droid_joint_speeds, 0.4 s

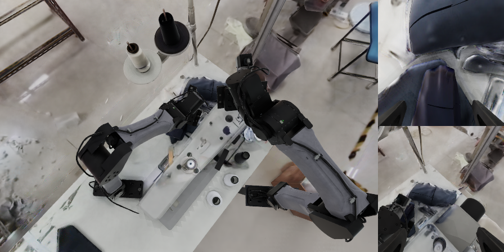R joints 41 84 93 -58 23 24, 327 -110 306, 70 10 -71, 14 -99 1, 90. L joints -44 109 68 -27 -15 -22, 335 56 39, 44 -6 -90, -31 -95 -9, 88. Camera 48 5 890, 25 4 -97, 5 -100 -2

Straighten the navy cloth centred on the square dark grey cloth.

[0.00, 0.00, 0.00, 0.00, 0.00, 0.00, 0.02, 0.01, -0.12, 0.15, -0.26, 0.01, 0.01, 0.04]
